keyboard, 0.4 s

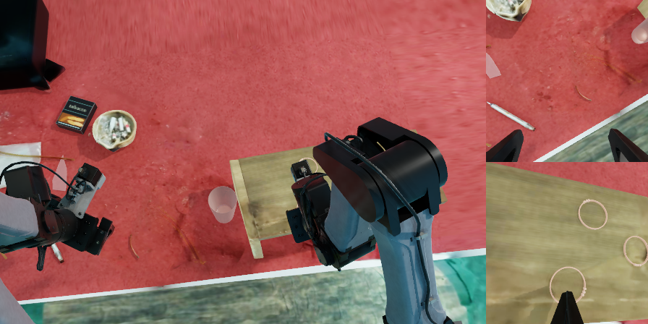R 134 937 311, -6 84 54, 95 -12 29, 0. L -301 908 275, 18 92 36, 91 -2 -42, 88. Camera 1099, 0 91 40, 100 0 0

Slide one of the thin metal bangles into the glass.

L> r1
